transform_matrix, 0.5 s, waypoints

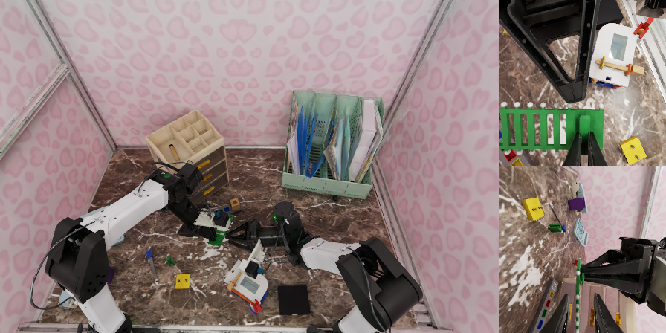R 245 8 153, 5 97 -24, 12 24 96, 28. L 254 69 149, -23 -52 -82, -94 32 7, 9. Camera -103 -57 912, 63 2 -77, 1 -100 -1
right matrix: -0.991 0.123 0.054 0.245 0.082 0.235 0.968 0.008 0.106 0.964 -0.243 0.153; gripper: 0.028
left matrix: -0.231 -0.944 -0.234 0.254 -0.791 0.323 -0.520 0.069 0.567 0.065 -0.821 0.149; gripper: 0.009

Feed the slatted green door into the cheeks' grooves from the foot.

right matrix: -0.991 0.121 0.054 0.246 0.081 0.226 0.971 0.028 0.105 0.967 -0.234 0.150; gripper: 0.029
left matrix: -0.229 -0.945 -0.233 0.253 -0.785 0.321 -0.530 0.067 0.576 0.061 -0.815 0.153; gripper: 0.000
